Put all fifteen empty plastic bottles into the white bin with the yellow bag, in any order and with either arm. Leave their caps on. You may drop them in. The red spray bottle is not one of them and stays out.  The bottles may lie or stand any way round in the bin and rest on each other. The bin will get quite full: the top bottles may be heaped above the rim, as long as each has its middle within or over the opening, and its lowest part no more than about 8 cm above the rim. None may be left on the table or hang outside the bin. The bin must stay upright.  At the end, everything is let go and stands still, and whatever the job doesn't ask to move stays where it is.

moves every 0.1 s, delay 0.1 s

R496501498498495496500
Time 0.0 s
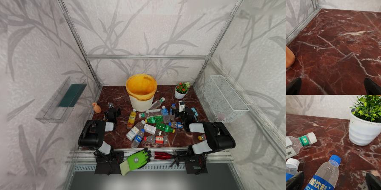C550 R580697382486535593598494517093 L426702376468545583594507533093

R492502496496491492500
R489501493494485488500
R487496491494480486500
R489491489493477486500
R492492486492476485500
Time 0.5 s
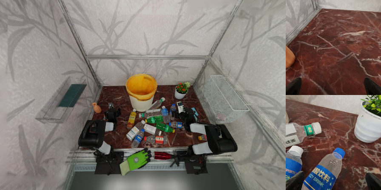C550 R579699379479545587594483531093 L426702376468545583594507533093

R494496480489475486500
R496500475486475486500
R498502470484475487495
R500502466483474488495
R501502461482474489492
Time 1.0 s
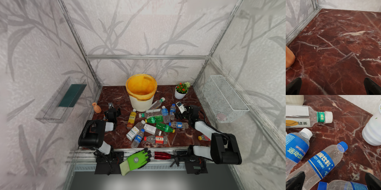C550 R581697372469561573579474555089 L426702376468545583594507533093

R502502458481474489492
R502501455481473490492
R502500453481473491492
R503500452481474493493
R501500453480474494500
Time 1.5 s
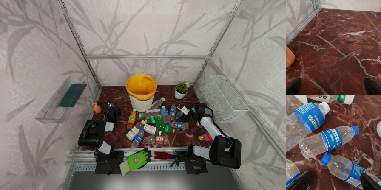C550 R587696361466579551558475578075 L426702376468545583594507533093

R498502462484480498500
R496501465484481499500
R497501467485482500500
R498498471486484500500
R498497476489488501500
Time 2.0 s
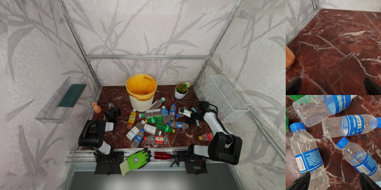C550 R590696352463588530538485591074 L426702376468545583594507533093

R497498476489488500500
R498498477489488499500
R500499478488488498500
R500499478488488498500
R498500478486484497500
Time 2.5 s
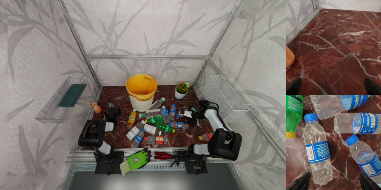C550 R591696348464591519525490596074 L426702376468545583594507533093

R496500477485480496500
R495500480487484497500
R494499481490489499500
R495498481492494501500
R495497484493497502500
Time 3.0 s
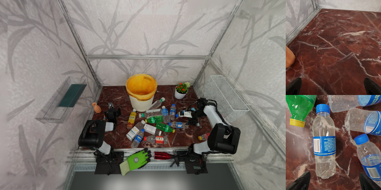C550 R591697346467594507511496599074 L426702376468545583594507533093

R495497486493498502500
R495497487493498502500
R495497488494499502500
R495499490495499502500
R496500492496499501500
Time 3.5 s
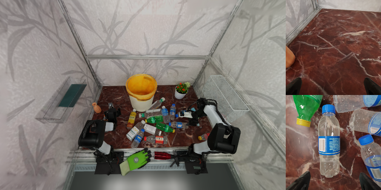C550 R591696344467594503509500600074 L426702376468545583594507533093

R498500496
hold
hold
hold
hold
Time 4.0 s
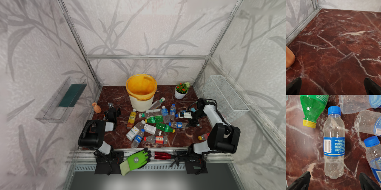C550 R590696342466594500508503600074 L426702376468545583594507533093

R498507500 L500498499
R496514500502500500500 L500496499
R493525499 L500493498501501500500
R490533499 L499490497
R488536502 L499487497
R488536506503502500500 L499488495501502500500
R490534508503503500500 L498491492
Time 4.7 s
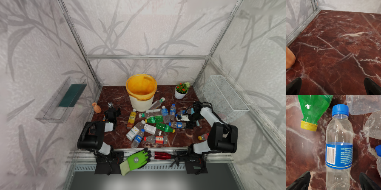C550 R586708340466594498505504600074 L426699375469544584595505532093

R491531508503504501500 L497493491499502500500
R493525508503504501495 L498495490498503501500
R494520507503503501495 L498497489497503501500
R495513506503503501492 L498497488497503501500
R496508504502502501492 L498498488496503501500
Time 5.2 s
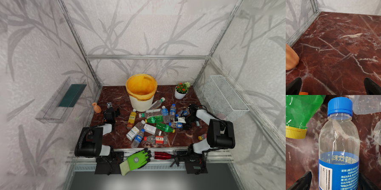C550 R584715342466594500506503600067 L425696373471545584595506530093

R497506502502502501492 L498499487496503501500
R498505500501502501492 L498501487495504501500
R498505499500502501492 L498502486495504501500
R497505498500502501492 L498502486494504501500
R498504498500502501492 L499503486494504501500
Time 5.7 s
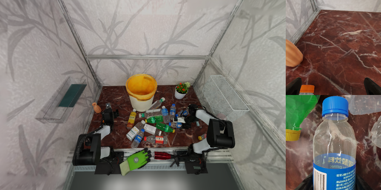C550 R583716342467594501507501600051 L424695369474549583596507526093

R498502499500501501492 L499504485494504501500
R499491501500501501492 L499504485493503501500
R500482501501501501492 L499505484493503501500
R502469501501502501492 L499505484493503500500
R503456502501502501495 L498504484493504500500
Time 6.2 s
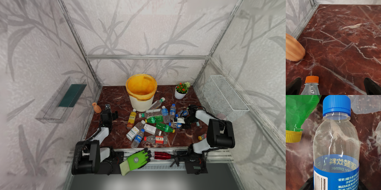C550 R583713342467594501508502600046 L424695364476554581597509523093

R501448504502501501506 L498504484493504500500
R499448501502500500500 L499503485493504500500
R495451499502499500500 L500503485493504500500
R493452499502498500500 L500502486493503500500
R489452503504496499500 L499500486494503500500
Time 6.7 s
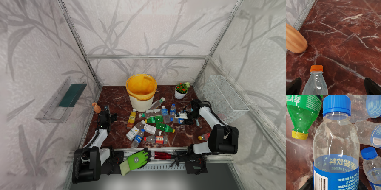C550 R583697346467594506508496600046 L423697359478560577597510520093

R487452505506495499500 L499498487494503499500
R486452507508495498500 L498496488495503499500
R486453508509495498500 L499495489495503499500
R485454511510495497500 L500494489495503499495
R485455513512495497500 L500494489495503499495
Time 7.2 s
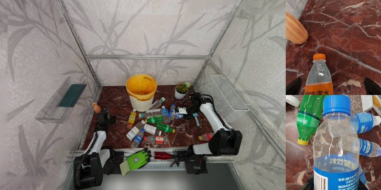C550 R576681351466593513500486599046 L422698353480567572598510518091

R484457515513495497500 L499494488496502499492
R485458516514496497500 L499495488496502499492
R484458518515497497500 L499495488495502499492
R483459520516497497500 L500494488495502499493
R482459523517498498500 L500493488495502499495
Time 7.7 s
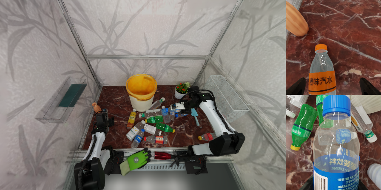C550 R567666357466591524491471595046 L421698348482572567598509516078

R482460526517498499500 L500494488496501499500
R481460529518499500500 L499494487496501498500
R480459531520500501500 L499495487496501498500
R478458532521500502500 L499494487496501498500
R478456533522501503500 L501493488496501498500
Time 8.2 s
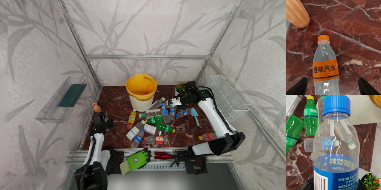C550 R557655363463586536486457589046 L420698343483576563598508517076

R477454535522501503500 L501493488496501498500
R476454536523502504500 L500493488496501498500
R475453537523502505500 L500494488496500498500
R475453537523503506500 L500494488497500498500
R474451539523503507500 L501494488497500498500
